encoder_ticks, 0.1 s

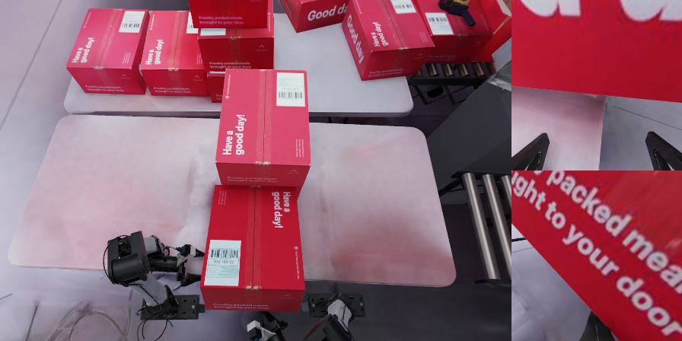R joints 126 115 58 -75 73 103, -8 -27 108, 89 41 -22, 46 -74 50, 0. L joints 17 108 29 -56 64 116, 142 195 51, -3 -95 -31, -93 -9 35, 94. Camera -17 0 1248, 42 -1 -91, -1 -100 1
3482,3358,2710,1190,2878,3220,0,2244,3272,2374,1411,2779,3372,94

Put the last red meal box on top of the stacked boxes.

3469,3340,2717,1098,2978,3230,0,2245,3264,2370,1387,2784,3369,95
